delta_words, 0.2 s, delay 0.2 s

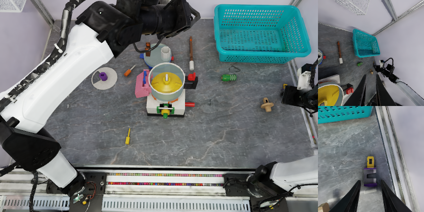R 488 671 314, 13 86 50, 97 -2 -22, 43. L 74 355 389, 73 46 51, 63 -73 -27, 20. Camera 693, -3 92 38, 100 3 0

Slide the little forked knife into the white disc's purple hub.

R down 10 away 1 tipnear 1 open 1 L tipaway 0 close 1
